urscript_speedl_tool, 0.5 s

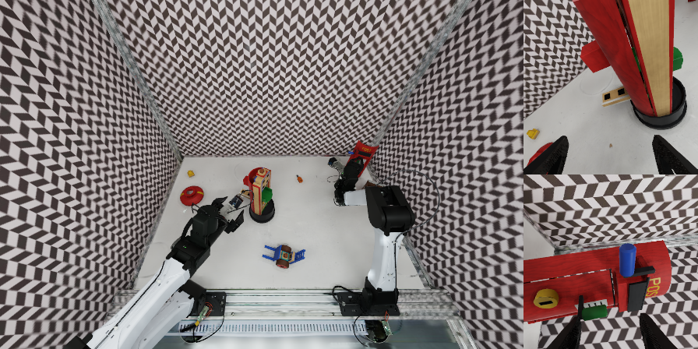R 470 653 602, 65 -3 76, 0 -100 -4, 54. L -113 604 336, 33 42 85, 76 41 -50, 77. Camera 797, -1 78 63, 100 1 0

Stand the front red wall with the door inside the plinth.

speedl(in_tool([0.001, -0.001, -0.001, 0.00, 0.00, 0.00]), a=5) # right
rq_move(105) # right
speedl(in_tool([0.000, 0.000, 0.000, 0.00, 0.00, 0.00]), a=5) # left
rq_move(38) # left
